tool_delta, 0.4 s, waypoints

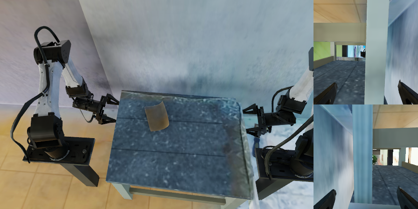R 341 897 495, -93 34 12, -13 0 -99, 91. L -232 896 560, 93 34 -11, 11 2 99, 92. Camera 1119, -4 83 55, 100 5 0

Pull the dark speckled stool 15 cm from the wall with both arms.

R498495560500501500501 L501522551500501501500
